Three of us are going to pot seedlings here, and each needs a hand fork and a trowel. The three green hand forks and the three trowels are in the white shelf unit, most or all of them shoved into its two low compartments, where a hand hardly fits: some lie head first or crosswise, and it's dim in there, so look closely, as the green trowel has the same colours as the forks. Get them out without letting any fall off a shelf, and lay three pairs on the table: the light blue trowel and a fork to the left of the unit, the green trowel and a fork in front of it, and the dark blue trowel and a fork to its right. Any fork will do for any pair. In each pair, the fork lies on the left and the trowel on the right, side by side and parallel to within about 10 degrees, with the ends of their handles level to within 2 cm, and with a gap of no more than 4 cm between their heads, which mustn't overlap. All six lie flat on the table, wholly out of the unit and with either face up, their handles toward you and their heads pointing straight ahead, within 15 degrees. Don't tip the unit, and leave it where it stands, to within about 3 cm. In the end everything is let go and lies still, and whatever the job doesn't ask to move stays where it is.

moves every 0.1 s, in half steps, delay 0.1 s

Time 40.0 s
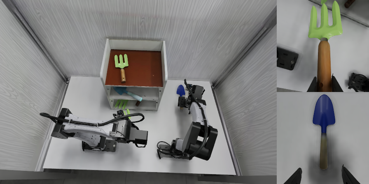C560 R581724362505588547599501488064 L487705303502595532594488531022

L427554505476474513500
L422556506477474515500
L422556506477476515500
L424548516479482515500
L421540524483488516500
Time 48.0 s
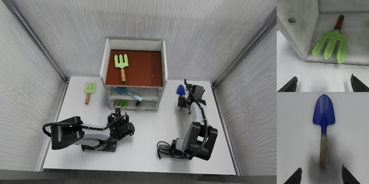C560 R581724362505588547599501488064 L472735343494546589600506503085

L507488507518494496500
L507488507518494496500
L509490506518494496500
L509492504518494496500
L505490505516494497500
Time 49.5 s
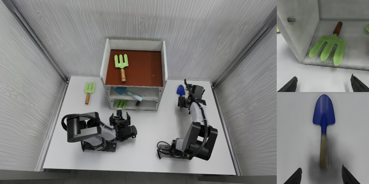C560 R581724362505588547599501488064 L474735344492536593600504507086

L509496502
L504498501
hold
hold
hold
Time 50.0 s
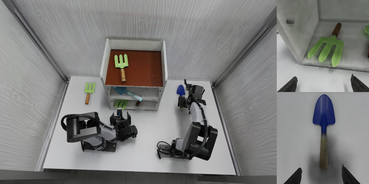C560 R581724362505588547599501488064 L475735344493535593600503507086

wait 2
L501502504500500500500
L502504508502500502500
L500510512
L488516513500500512500
L478520513499500516500
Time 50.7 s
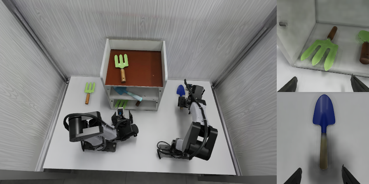C560 R581724362505588547599501488064 L479733346495532595600495507086

L473524510498502519500
L473528510494502522500
L473528508494504522500
L475524507494504520500
L475524505492504522500
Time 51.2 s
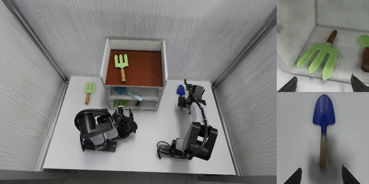C560 R581724362505588547599501488064 L478734350495530595600495507086

L478524504492504520500
L481522506493502516500
L478522504493502516500
L478520504493502514500
L480520502493504514500
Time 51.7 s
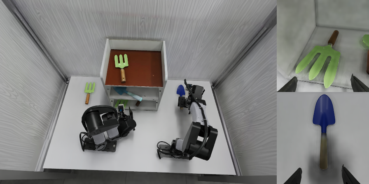C560 R581724362505588547599501488064 L478734353494529595600497507086

L480520502492504512500
L480522502491504514500
L482520502490504512500
L484520501492504512500
L486518501494504509500
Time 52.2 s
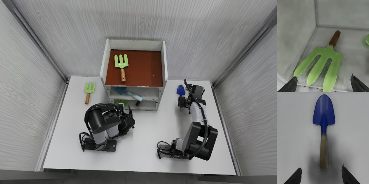C560 R581724362505588547599501488064 L477734355494530595600498507086

L485520499492504512500
L487518498492504510500
L491516498494504509500
L496516499493506507500
L498516498493506507500
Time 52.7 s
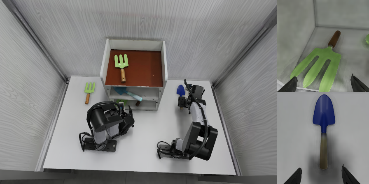C560 R581724362505588547599501488064 L477735356495530595600500506086

L498514500495506507500
L500514502495506505500
L500514502493504507500
L502514502495506507500
L507510503497506505500
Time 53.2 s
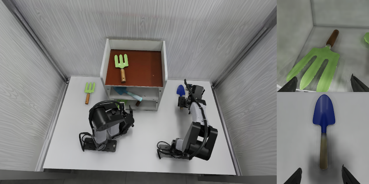C560 R581724362505588547599501488064 L478736356496531595600501504086

L507512503495506505500
L507512503495506505500
L507510505495506505500
L507512505495506505500
L507512505495506505500
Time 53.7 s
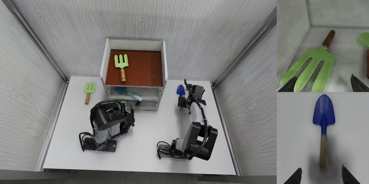C560 R581724362505588547599501488064 L481735357499531595600501501086

L507512505495508505500
L507512507497508505500
L507512507497508505500
L507514507495508507500
L506512507495508505500
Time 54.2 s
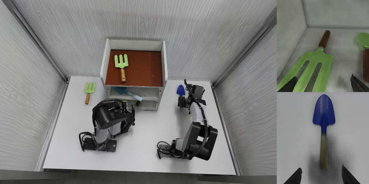C560 R581724362505588547599501488064 L482736359501531595600501498086

L505512505495506505500
L502512502495504505500
L500512500495504505491
L498512498495504505491
L498512498497504505482
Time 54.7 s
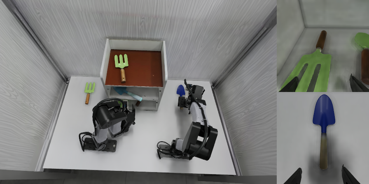C560 R581724362505588547599501488064 L484736359503531595600501497078

L496512499497502505482
L495512497497502505482
L495506497496502503482
L498504498498502500482
L497504496498500500482
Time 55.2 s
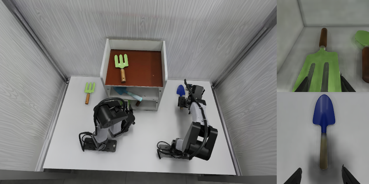C560 R581724362505588547599501488064 L483737360503532595600503496048

L497504496498500500482
L497502496498500500491
L497502496498500500491
L497502496500500500491
L498502498
